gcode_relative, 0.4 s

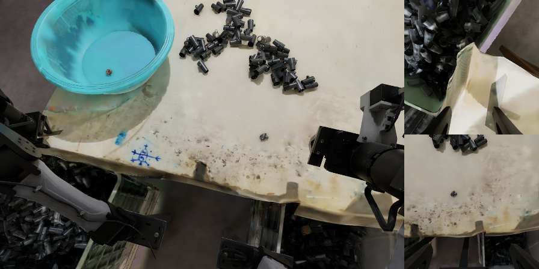R 275 -234 303, 47 -1 -88, -1 -100 1, 92. L 186 554 17, -10 -5 -99, 90 43 -11, 50. Camera 103 -8 700, 32 8 -94, 25 -97 0

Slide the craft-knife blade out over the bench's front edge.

T1 G91 G1 X0.0 Y0.0 Z0.0 A0.0 B0.0 C0.0 S92.0
T2 G91 G1 X1.4 Y12.9 Z10.1 A1.8 B-1.4 C2.8 S50.8
